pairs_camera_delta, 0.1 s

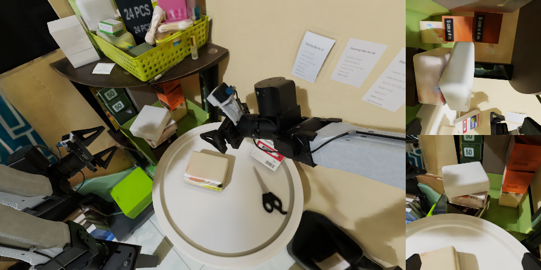R 28 -30 498, -75 -8 66, 50 -72 48, 94. L -301 15 571, 62 -60 50, -3 -66 -75, 94. Camera 567, -7 -58 -81

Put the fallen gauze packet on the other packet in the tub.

R: position x=+0 y=+0 z=+0 grip=+1 | L: position x=+0 y=+2 z=+0 rotation rx=-0.2 ry=-0.2 rz=-0.3 grip=+1
